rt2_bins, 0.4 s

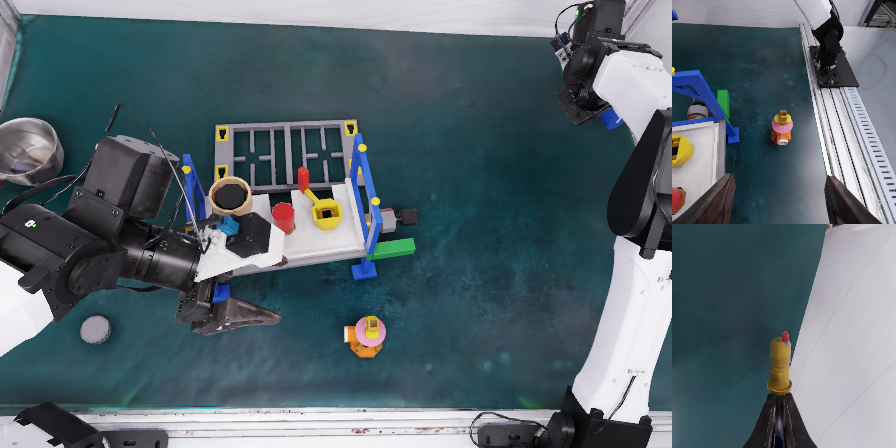R 552 -483 64, 33 -61 -72, 20 -70 68, 7. L 167 64 198, -8 -86 -51, -100 6 5, 61. Camera -14 21 724, 44 -5 -90, -2 -100 5

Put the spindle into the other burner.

0 134 159 143 139 102 127 255 130 130 134 116 139 150 83
